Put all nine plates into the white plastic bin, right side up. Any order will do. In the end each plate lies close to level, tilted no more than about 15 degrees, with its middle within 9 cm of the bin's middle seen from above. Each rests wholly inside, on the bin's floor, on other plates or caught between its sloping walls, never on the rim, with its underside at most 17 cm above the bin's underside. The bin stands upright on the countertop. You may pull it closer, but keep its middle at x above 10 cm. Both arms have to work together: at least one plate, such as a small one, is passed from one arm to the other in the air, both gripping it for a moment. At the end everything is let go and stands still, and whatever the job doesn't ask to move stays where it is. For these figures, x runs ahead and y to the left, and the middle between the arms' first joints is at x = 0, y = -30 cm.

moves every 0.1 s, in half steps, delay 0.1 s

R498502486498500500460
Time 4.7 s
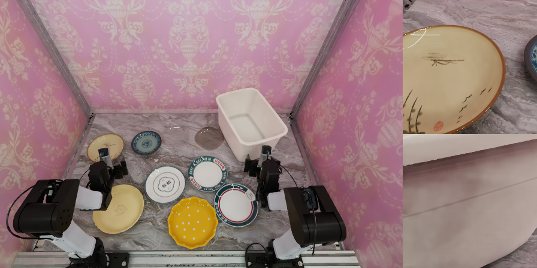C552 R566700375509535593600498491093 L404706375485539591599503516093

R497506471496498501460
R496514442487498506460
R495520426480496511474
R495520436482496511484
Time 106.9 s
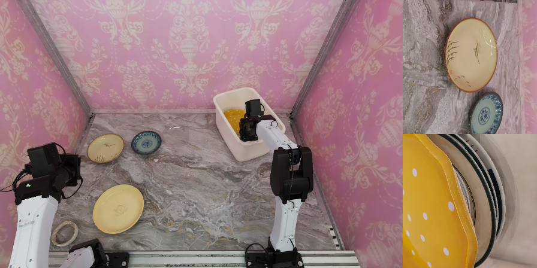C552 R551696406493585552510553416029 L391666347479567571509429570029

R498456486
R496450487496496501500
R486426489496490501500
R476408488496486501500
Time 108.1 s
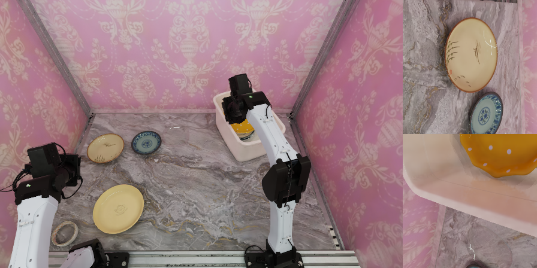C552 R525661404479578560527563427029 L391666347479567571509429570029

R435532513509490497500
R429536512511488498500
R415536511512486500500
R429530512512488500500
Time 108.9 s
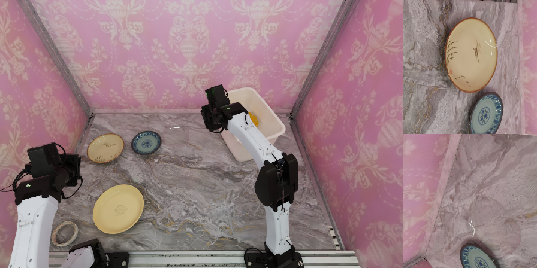C552 R505669402471573561535568435029 L391666347479567571509429570029

R429540514513488506500
R430550516513488506500
R425568513513484508500
R435560511511486506500
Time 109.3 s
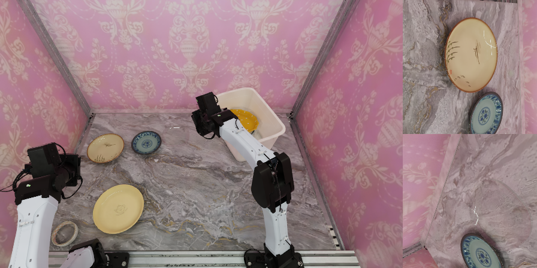C552 R495674402466570563537572441029 L391666347479567571509429570029

R439564510511484508500
R443566512510484510500
R443574510510482510500
R448570507508484510500
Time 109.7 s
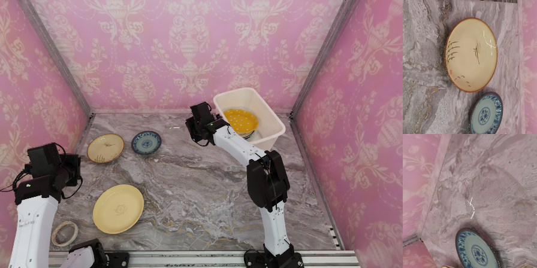C552 R488683402460567563538574445029 L391666347479567571509429570029

R459564503505486505500
R469550501506488503500
R477544502504490503500
R480546499502490500500
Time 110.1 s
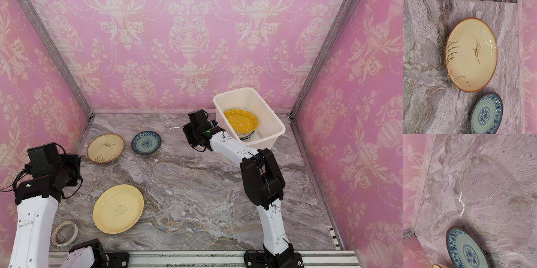C552 R485691402457566562538575446029 L391666347479567571509429570029

R482548497500490500500
R485548495500490498500
R485546495498490498500
R485544495500492498500
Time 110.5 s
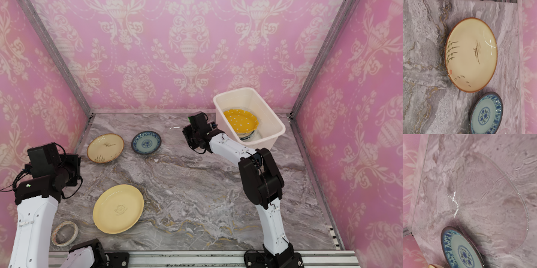C552 R484695401456566561538575446029 L391666347479567571509429570029

R485542495500492498500
R487542494500492498500
R487536496500492498500
R487532496500492498500
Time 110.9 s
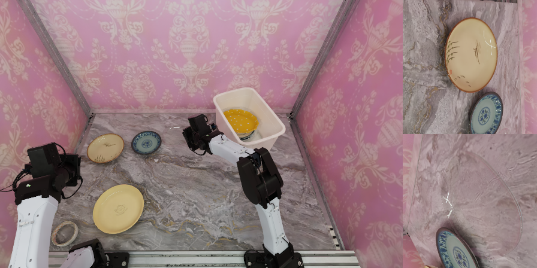C552 R484697401456566560539575446029 L391666347479567571509429570029

R487528496500492498500
R487528496500492498500
R487526496500492498500
R489526496500494498500
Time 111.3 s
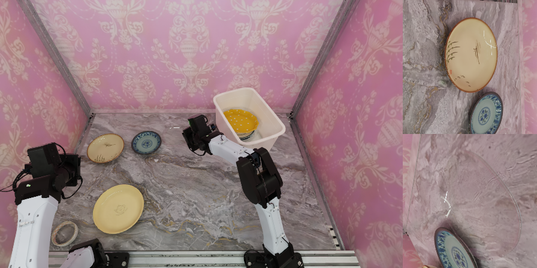C552 R483698401455566560539575447029 L391666347479567571509429570029

R492516497
R498504500
R500496502
R500494502
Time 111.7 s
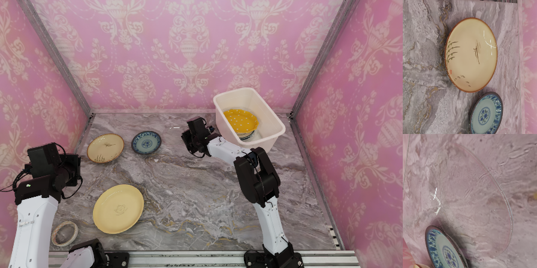C552 R482702400454567558541574447029 L391666347479567571509429570029

hold
hold
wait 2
R499520508502500502500
R495540517
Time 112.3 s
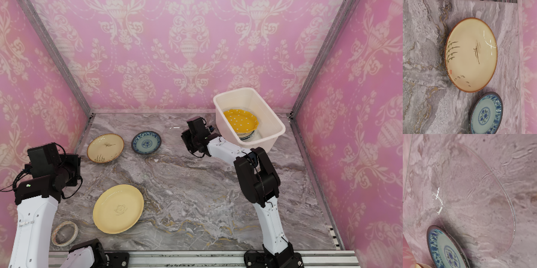C552 R482701401454566559541575448029 L391666347479567571509429570029

R495564517
R498582512
R501570508
R501552508500502500500
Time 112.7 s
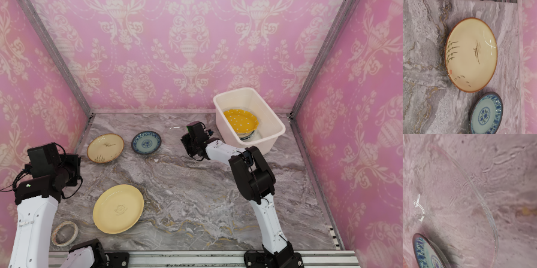C552 R481713401454568558542574447029 L391666347479567571509429570029

R496532513
R493524517
R493522519502502502493
R490516521500502500493
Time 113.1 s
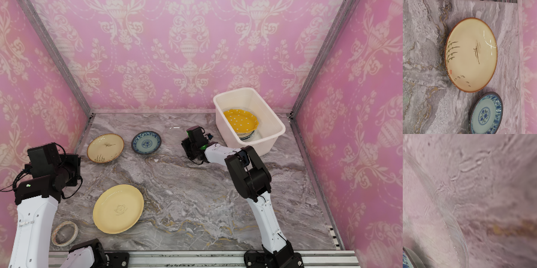C552 R481718402454567558542574447028 L391666347479567571509429570029

R490510521500502500493
R491508519
R494506513
R494502511
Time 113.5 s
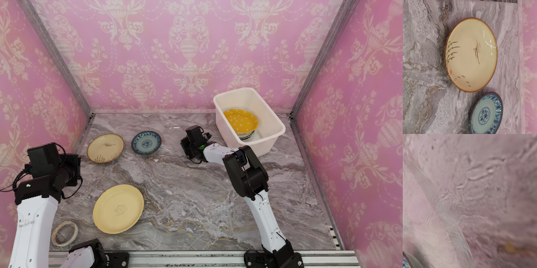C552 R479719405453566559541575448020 L391666347479567571509429570029

R499504508498502500480
R499502506498502500480
R499502504498502500494
R499500506
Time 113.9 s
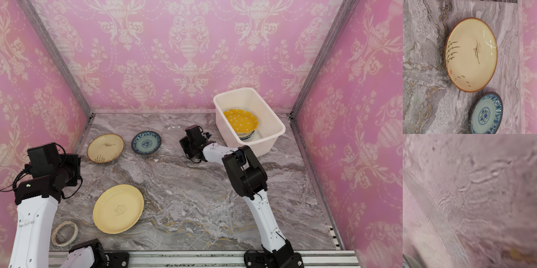C552 R479720405453566558541575448005 L391666347479567571509429570029

R499498506
R499496508
R502482502496502499496
R505470497494502497496
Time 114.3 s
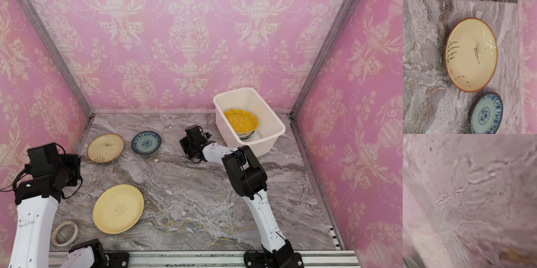C552 R479720405454567558542574447005 L391666347479567571509429570029

R509440494495504495496
R514412492495504495496
R527368495499510494496
R539330497505516495496
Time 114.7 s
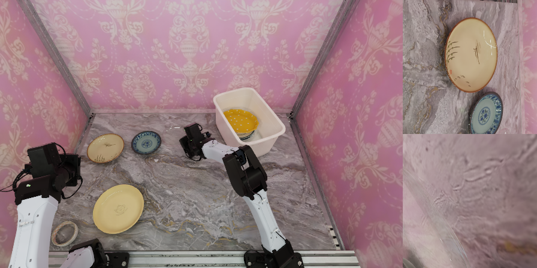C552 R480717404458573554545568442005 L391666347479567571509429570029

R532346502509516497496
R533352510514516502496
R534370512514516502496
R531410508508514501496
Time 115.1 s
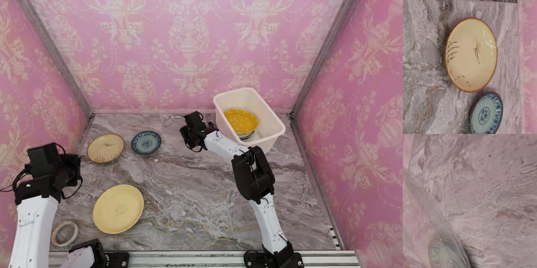C552 R482699405461571559542571443005 L391666347479567571509429570029

R524426504508510501496
R516438503508508503496
R514442502508506503496
R511440504509506506496
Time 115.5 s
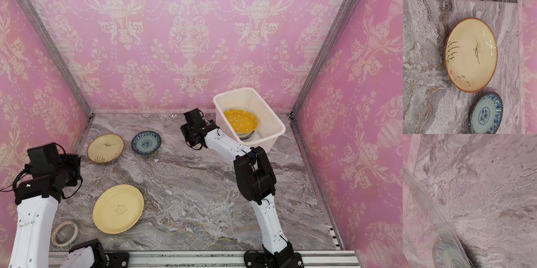C552 R484697405463572559542570442005 L391666347479567571509429570029

R511438506509506506496
R509440506509504506496
R507456505507504505496
R505482505
